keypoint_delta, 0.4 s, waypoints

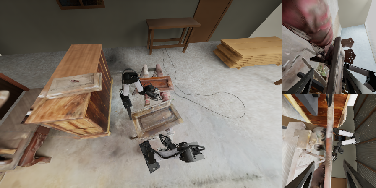R 180 885 120, -70 6 71, -8 -100 1, 66. L 208 873 507, 84 42 -36, 31 -89 -33, 69. Camera 1667, 0 83 56, 100 0 0

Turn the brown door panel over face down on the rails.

R496506506501495500502504500 L503501497497485491500497489
